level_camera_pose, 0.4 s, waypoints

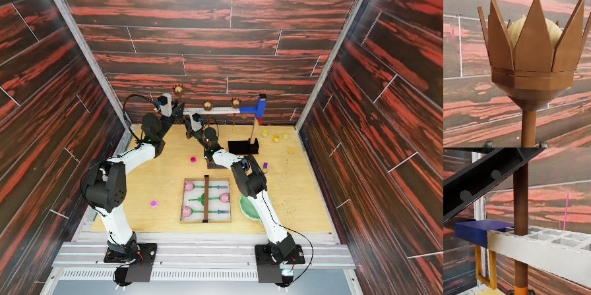R -171 599 661, -70 -29 66, 69 0 73, 8. L -180 503 664, 45 -25 86, 89 0 -46, 30. Camera 859, 2 78 63, 100 -2 0
R457650415430471566569500573008 L455626416545475586589500454030

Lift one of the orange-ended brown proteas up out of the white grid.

R457650415430472566569500572004 L455626416545475586588500453026
